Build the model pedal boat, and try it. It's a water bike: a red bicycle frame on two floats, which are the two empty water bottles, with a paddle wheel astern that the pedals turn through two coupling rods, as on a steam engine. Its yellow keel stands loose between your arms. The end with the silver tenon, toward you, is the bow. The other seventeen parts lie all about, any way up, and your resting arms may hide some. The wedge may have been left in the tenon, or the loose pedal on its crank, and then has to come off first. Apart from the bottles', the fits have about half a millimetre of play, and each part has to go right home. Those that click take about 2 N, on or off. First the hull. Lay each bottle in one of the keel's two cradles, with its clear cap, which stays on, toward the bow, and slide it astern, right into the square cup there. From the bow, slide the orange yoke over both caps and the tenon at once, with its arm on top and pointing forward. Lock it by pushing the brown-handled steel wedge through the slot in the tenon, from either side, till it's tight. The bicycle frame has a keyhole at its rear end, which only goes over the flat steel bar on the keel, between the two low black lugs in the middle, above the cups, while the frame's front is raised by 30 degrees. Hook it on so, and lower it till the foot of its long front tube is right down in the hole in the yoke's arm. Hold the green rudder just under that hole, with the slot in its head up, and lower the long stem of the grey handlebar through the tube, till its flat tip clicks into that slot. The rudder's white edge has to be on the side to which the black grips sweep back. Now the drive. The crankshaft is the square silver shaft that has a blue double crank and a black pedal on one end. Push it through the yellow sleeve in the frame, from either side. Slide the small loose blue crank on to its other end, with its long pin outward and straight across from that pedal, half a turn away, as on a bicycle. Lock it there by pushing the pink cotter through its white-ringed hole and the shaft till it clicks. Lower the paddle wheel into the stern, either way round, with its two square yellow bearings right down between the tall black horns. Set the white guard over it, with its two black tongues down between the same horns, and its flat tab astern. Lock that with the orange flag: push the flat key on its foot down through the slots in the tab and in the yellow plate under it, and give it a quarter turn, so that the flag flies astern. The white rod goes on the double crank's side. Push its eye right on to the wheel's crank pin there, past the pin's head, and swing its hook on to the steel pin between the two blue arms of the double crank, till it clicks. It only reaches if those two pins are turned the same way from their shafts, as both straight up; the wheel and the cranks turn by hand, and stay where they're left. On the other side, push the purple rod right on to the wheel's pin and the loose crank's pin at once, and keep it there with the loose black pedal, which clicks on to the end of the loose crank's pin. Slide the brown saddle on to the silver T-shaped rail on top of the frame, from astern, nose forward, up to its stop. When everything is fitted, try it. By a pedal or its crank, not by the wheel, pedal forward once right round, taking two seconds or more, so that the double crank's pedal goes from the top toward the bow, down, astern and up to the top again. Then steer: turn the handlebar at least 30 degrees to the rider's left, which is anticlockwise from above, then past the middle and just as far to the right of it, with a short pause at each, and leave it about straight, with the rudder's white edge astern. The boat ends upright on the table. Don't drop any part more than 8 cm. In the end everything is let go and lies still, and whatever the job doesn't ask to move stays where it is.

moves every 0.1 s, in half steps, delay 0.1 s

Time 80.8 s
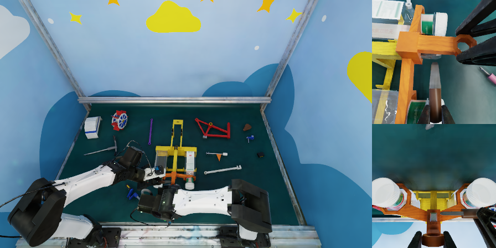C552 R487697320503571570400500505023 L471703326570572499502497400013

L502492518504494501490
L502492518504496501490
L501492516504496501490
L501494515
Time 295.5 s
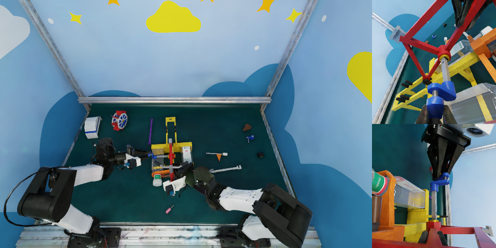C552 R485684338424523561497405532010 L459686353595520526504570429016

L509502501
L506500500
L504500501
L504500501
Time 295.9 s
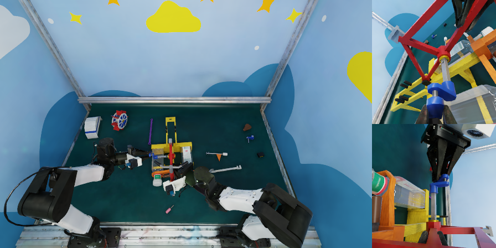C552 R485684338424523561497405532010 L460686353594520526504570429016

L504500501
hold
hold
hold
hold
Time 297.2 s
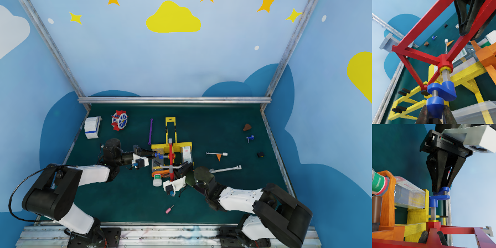C552 R485684338424523561497405532010 L467686353594520527505571429016

L518498509500500500490
L520498508
L520498508
L517498507
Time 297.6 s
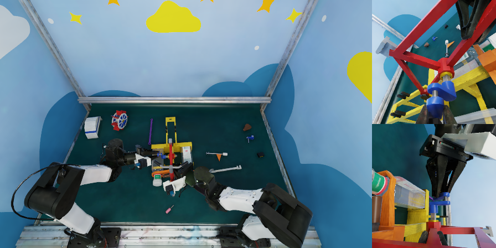C552 R485684338424523561497405532010 L469686354594520527505571430016

L513500506
L512498505498502501490
L512500505
L510500505
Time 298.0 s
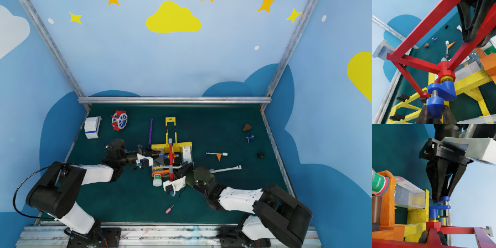C552 R485684338424523561497405532010 L471686354594520527505571430016

L508500504
L506500504
L505500503
L505500503
L503500503
L503500503
L503500503
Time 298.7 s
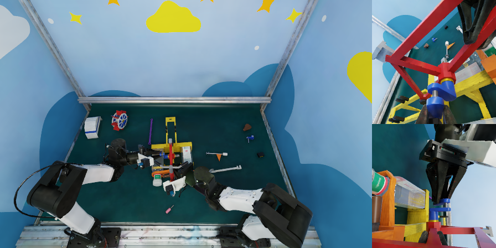C552 R485684338424523561497405532010 L472686354594520526505571429016

L503500503
hold
hold
hold
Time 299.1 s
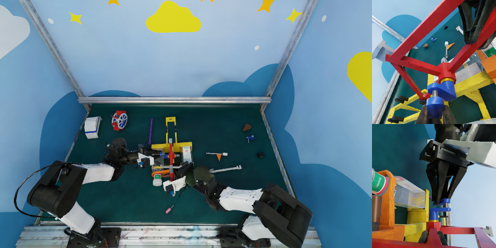C552 R485684338424523561497405532010 L472686354594520526504570429016

hold
L499502503487500500490
L497506503470500499490
L496508499457500497490
L497512497448500496490
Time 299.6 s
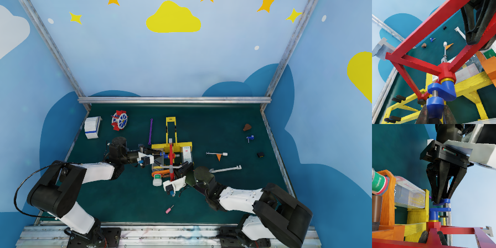C552 R485684338424523561497405532010 L472686355595522524504565424016

L496512495446500496490
L496512495446502496490
L496508499454500496490
L497506503463500495490
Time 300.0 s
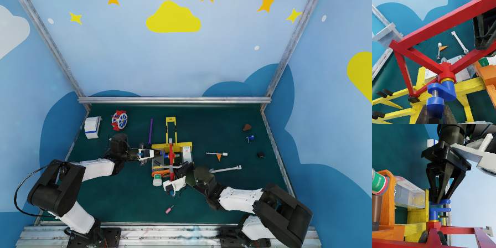C552 R485684338424523561497405532010 L472687355595525518505546411016

L497504503474498498490
L497502503483498499490
L496500501491498499490
L496500501
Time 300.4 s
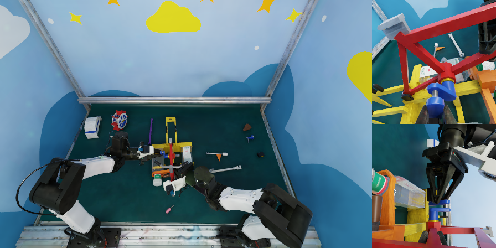C552 R485684338424523561497405532010 L472688355595526515506534406016

L496500501
L496500501
hold
hold
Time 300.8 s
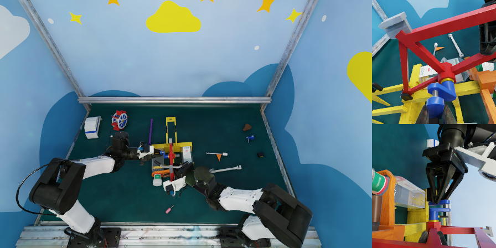C552 R485684338424523561497405532010 L472688355595526515506532405016

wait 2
R502502499
hold
R503504501499500498516
R502504499499500498516
R509510495497500497514
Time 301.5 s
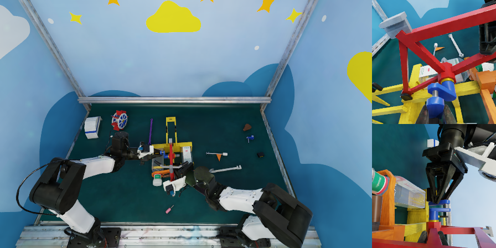C552 R485684338424524561496406533018 L472688355595526515506532405016

R513510489496500495500
R522506482
R530500476
R536498469497498497500
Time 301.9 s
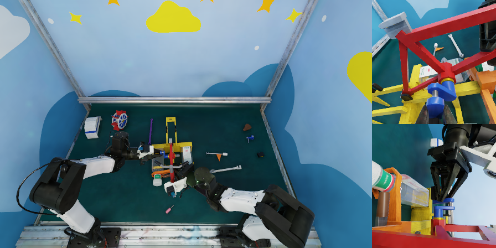C552 R487686337425526560495406534025 L472688355595526515506532405016

R537500465495498497500
R536492463496494499500
R534482464497490503500
R548470480496494514500
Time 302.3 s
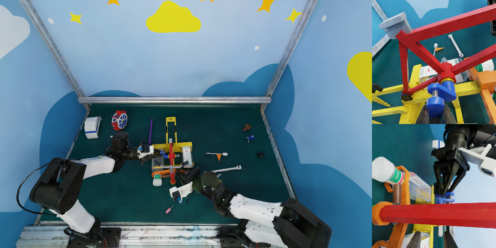C552 R492684331424526559494406534025 L472688355595526515506532406016

R561464495496500520500
R561464520489508518500
R550460536484512516500
R541456550482516514500
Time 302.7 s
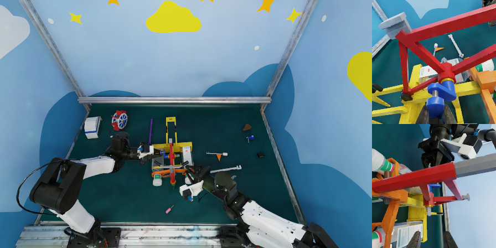C552 R503679333424521562502406535025 L472688355595526515506532406016

R523456537487512513500
R528446539486514515505
R540448544480518517505
R546444550478520518500
